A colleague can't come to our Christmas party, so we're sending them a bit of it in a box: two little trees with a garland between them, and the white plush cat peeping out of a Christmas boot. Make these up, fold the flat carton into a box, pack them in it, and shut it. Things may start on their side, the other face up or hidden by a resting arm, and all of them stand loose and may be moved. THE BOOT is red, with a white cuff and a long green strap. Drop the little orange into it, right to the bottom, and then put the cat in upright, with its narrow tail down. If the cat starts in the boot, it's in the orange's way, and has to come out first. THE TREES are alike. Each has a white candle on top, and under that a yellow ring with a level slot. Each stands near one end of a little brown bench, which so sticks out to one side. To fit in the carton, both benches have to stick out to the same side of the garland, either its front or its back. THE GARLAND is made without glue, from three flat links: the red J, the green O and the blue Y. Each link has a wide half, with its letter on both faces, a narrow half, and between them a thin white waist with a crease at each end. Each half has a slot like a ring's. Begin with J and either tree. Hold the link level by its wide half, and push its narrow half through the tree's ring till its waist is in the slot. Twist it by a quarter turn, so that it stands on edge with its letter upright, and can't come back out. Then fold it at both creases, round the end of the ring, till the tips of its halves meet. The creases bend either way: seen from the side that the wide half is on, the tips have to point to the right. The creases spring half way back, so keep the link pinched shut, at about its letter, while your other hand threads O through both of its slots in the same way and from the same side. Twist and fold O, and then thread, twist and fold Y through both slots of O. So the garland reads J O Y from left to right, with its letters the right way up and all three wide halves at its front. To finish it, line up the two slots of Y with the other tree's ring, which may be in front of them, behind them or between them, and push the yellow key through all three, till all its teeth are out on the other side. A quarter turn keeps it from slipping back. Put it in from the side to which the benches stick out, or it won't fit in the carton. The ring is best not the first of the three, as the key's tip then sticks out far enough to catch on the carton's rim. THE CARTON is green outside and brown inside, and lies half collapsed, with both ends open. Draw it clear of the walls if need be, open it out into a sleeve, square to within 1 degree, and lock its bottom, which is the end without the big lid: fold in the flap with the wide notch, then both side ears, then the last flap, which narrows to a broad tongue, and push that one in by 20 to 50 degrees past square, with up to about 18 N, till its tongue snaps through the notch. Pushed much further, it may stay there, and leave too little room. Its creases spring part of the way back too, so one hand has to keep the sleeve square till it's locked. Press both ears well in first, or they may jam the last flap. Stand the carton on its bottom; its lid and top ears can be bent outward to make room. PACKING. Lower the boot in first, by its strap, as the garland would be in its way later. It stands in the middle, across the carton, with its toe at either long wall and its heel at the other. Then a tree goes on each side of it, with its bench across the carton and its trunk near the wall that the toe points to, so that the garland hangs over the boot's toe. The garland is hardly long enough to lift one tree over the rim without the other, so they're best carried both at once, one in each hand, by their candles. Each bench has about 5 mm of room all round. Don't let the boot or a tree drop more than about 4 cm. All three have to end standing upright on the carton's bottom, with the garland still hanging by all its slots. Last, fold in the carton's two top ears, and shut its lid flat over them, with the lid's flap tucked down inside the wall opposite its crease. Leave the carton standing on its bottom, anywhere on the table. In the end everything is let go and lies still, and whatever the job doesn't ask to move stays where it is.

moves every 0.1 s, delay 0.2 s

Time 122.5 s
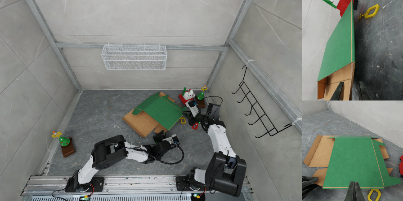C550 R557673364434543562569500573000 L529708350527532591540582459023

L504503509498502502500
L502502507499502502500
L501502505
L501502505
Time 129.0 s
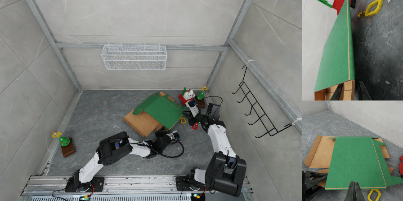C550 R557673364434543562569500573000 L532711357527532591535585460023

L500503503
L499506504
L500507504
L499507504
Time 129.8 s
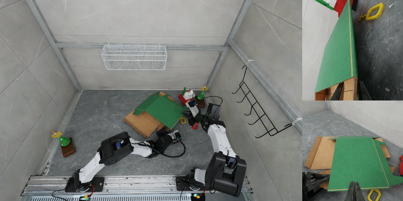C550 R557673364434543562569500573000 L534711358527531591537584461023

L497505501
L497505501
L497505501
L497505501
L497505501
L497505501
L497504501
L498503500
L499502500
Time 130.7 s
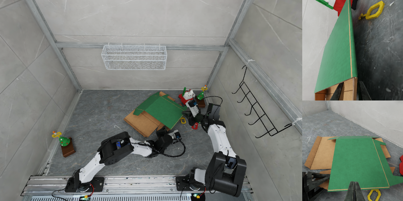C550 R557673364434543562569500573000 L533712359526531591536585461023

hold
hold
L501499496500499500500
L502499493501498500500
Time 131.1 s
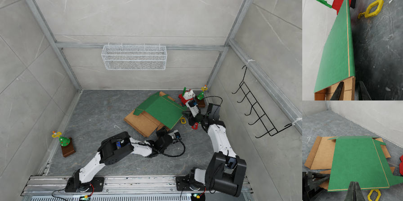C550 R557673364434543562569500573000 L533712359526532591535585460023

L504498490501497500500
L504498489501496500500
L505500493500497500500
L505501496
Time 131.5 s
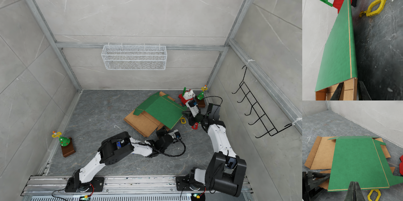C550 R557673364434543562569500573000 L533712359523531592536585462023

L503503501
L501504503
L502503504
L502503505
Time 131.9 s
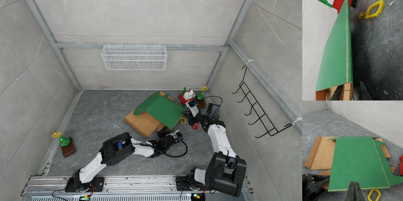C550 R557673364434543562569500573000 L535712359522532592536585462023

L501501504
L500501502
hold
hold
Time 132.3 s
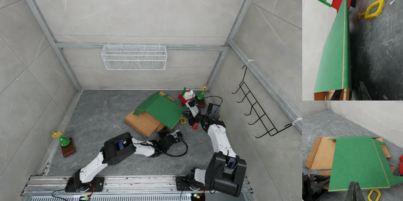C550 R557673364434543562569500573000 L535713360522532592536585462023

hold
L502498501501499498487
L502496502501499497487
L502494502502498495483
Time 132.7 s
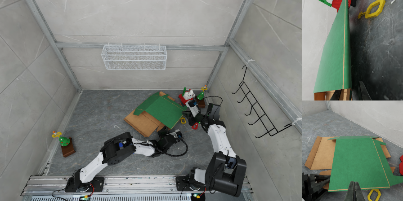C550 R557673364434543562569500573000 L535713360522531592536585462017

L501493503502497494490
L501493503502497494500
L502496501501498495500
L501496501501498495500
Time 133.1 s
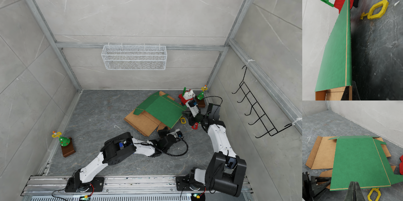C550 R557673364434543562569500573000 L536712361521530593538585464002

L501495501501498495499
L501496501501499495499
L501495501501499495499
L501495500501499495499
L501495500501499495499
L501496500501499495499
L501496501501499495499
L501496500501499495499
L501496500501499495499
L501496500500499495499
L501496500500499495499
L501496500500499495499
L501496500500499495499
L501496500501499495499
L501496500501499496499
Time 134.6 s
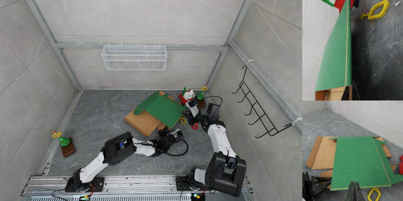C550 R557673364434543562569500573000 L536712361521530593538585464002

L501496500501499497499
L501497500500499497499
L501497500500499497499
L501497500501499497499
L501497500
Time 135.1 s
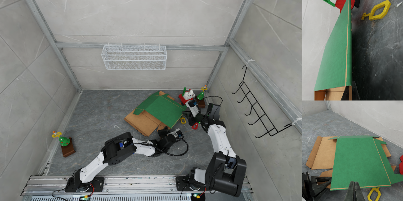C550 R557673364434543562569500573000 L536712361520529593540585465002

L501497500
L501497500
L487493497500502497499
L474489494499505497499
L472488493499506497499
L465485494498507498499
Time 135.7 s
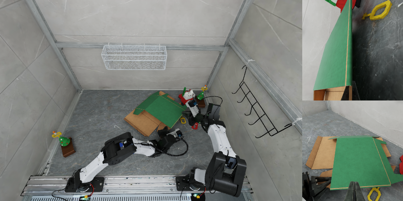C550 R557673364434543562569500573000 L532712359523529593541583464002

L464482494497509497499
L469482494498508497499
L468481494497509497499
L468481492497511495499
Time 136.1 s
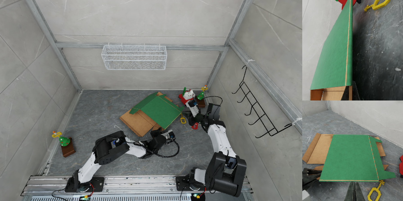C550 R557673364434543562569500573000 L521710357528532591541581459002

L471483491497510496499
L470482491497511496499
L469484490496512495499
L472487490497511496499
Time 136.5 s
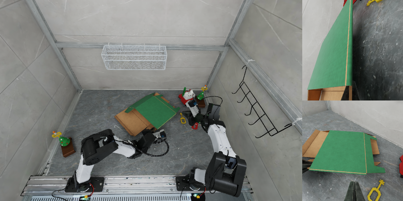C550 R557673364434543562569500573000 L510707356537534586542577452002

L470489489496511497499
L468491488496512497499
L472493488496512498499
L469493487495512497499
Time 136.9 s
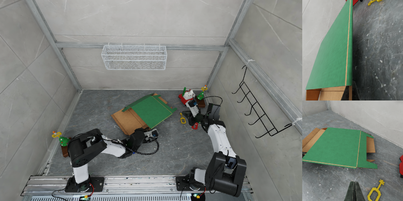C550 R557673364434543562569500573000 L501705354544536582542573446002

L468495486495514497499
L472496485496513498499
L470495485495513498499
L469496483494515498499
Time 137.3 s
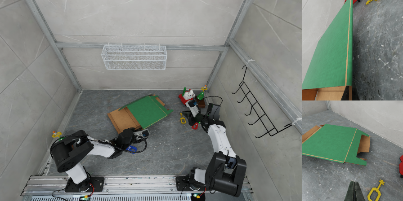C550 R557673364434543562569500573000 L489703353551538577541568439002

L473498483495514499499
L471500481494514499499
L470503479493516500499
L474503479493516500499
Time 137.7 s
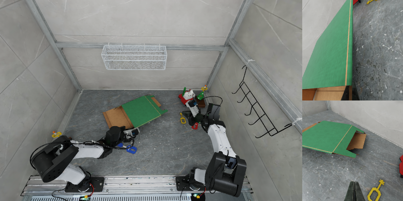C550 R557673364434543562569500573000 L478700352558539572539564434002

L471505478492516500499
L472507474491518500499
L476509474492517501499
L474510472490518501499
